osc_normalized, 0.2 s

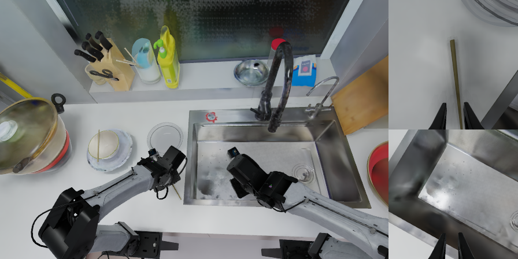R 225 -72 315, 42 22 -88, 49 -87 1, 17. L 231 204 244, 22 11 -97, 49 -87 1, 23. Camera -1 0 1068, 48 12 -87, 6 -99 -10

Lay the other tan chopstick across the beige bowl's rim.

[-0.002, 0.000, -0.002, 0.000, 0.000, 0.000, 0.64, 0.001, 0.000, 0.003, 0.000, 0.000, 0.000, 0.49]
